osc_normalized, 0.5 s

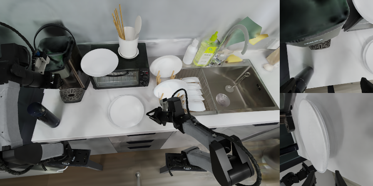R 227 -112 77, 27 75 -61, -20 -57 -79, 30. L 268 348 312, 47 -2 -88, 0 -100 2, 93. Camera -95 -47 863, 51 0 -86, 3 -100 3

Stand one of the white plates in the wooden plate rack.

[0.049, 0.086, -0.104, 0.048, -0.034, -0.009, 0.35, 0.000, 0.000, 0.000, 0.000, 0.000, 0.000, -1.00]
